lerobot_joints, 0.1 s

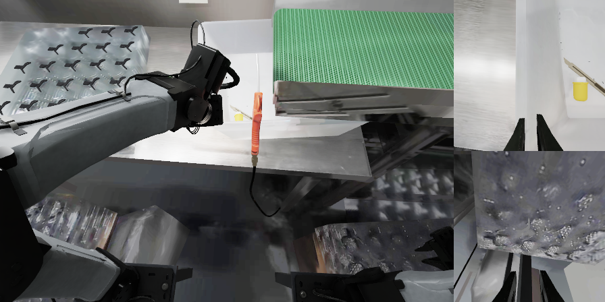R joints -71 131 65 -37 1 -3, 93 -509 -115, -8 21 -97, -93 -37 0, 27. L joints -27 97 66 -30 -18 -28, 386 89 102, 55 5 -83, 9 -100 0, 14. Camera 49 2 559, 45 4 -89, 5 -100 -2
{"right_j1.pos": -71.2, "right_j2.pos": 130.8, "right_j3.pos": 65.1, "right_j4.pos": -37.4, "right_j5.pos": 0.7, "right_j6.pos": -2.9, "right_grip.pos": 29, "left_j1.pos": -27.2, "left_j2.pos": 97.0, "left_j3.pos": 65.9, "left_j4.pos": -29.6, "left_j5.pos": -17.6, "left_j6.pos": -27.8, "left_grip.pos": 15}

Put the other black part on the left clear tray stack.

{"right_j1.pos": -71.2, "right_j2.pos": 130.8, "right_j3.pos": 65.1, "right_j4.pos": -37.4, "right_j5.pos": 0.7, "right_j6.pos": -2.9, "right_grip.pos": 29, "left_j1.pos": -25.3, "left_j2.pos": 96.7, "left_j3.pos": 65.3, "left_j4.pos": -28.6, "left_j5.pos": -16.5, "left_j6.pos": -25.1, "left_grip.pos": 11}
